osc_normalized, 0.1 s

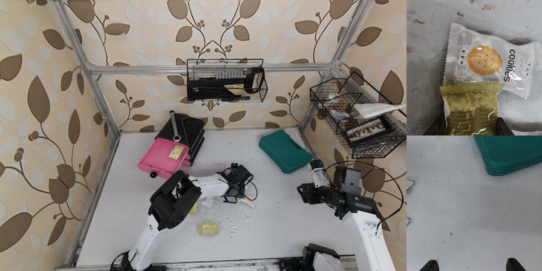R 235 -339 180, 64 5 -76, 8 -100 0, 55. L 322 -91 19, 37 -29 -88, -26 -94 20, 40. Camera -127 76 870, 69 -2 -72, -4 -100 0

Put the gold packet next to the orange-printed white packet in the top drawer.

[0.000, 0.000, 0.000, 0.000, 0.000, 0.000, -0.23, -0.017, 0.018, 0.032, 0.030, 0.014, -0.004, 0.18]
